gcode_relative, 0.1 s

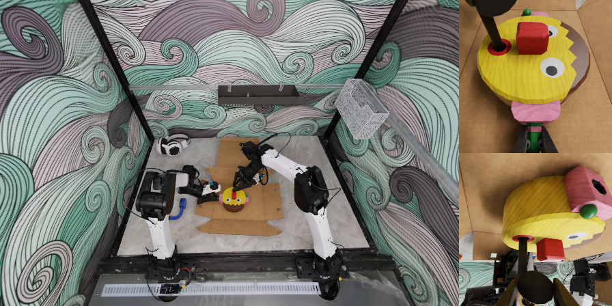R 330 32 101, -26 58 -77, -93 -37 3, 32. L 305 132 26, -7 -81 -59, -100 6 2, 11. Camera -128 62 890, 65 0 -76, -1 -100 -1

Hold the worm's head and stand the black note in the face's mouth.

T1 G91 G1 X0.0 Y0.0 Z0.0 A0.0 B0.0 C0.0 S0.0
T2 G91 G1 X0.0 Y0.0 Z0.0 A0.0 B0.0 C0.0 S0.0
